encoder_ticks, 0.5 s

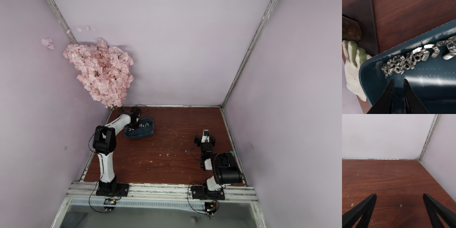R joints 3 89 11 68 10 -1, 363 -318 111, 97 -13 -22, -12 -99 7, 93. L joints -11 123 95 -49 -19 1, 460 267 58, 26 26 -93, -15 -94 -30, 20. Camera -101 -86 930, 63 3 -77, 3 -100 -1
2079,3066,2169,2818,2166,2033,93,1923,3442,3134,1486,1837,2059,20

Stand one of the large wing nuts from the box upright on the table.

2079,3066,2169,2818,2166,2033,93,1930,3450,3108,1531,1857,2067,19
